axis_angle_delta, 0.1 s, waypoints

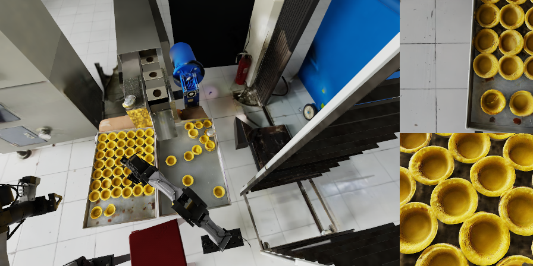R 414 79 106, 40 52 -75, 79 -61 1, 76. L 275 378 294, 44 2 -90, 3 -100 -1, 92. Camera 45 -217 1062, 49 -9 -87, -18 -98 0

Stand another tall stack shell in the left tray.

right position: 8.5 -10.3 -0.7; rotation: -0.01 0.10 -1.00 16.9; gripper: 7.6
left position: 0.0 0.0 0.0
